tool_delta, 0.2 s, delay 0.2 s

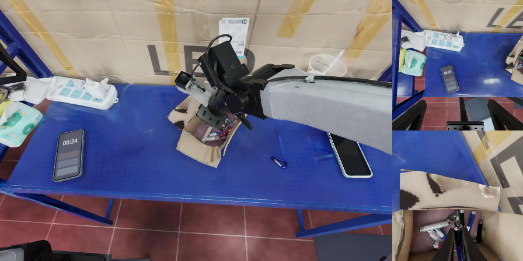R 22 445 344, -26 82 51, 53 -32 79, 13. L -341 226 253, 4 87 49, 100 -1 -6, 92. Camera 548, -2 85 52, 100 3 0

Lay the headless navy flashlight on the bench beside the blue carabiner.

R500514477498502500487 L500500500
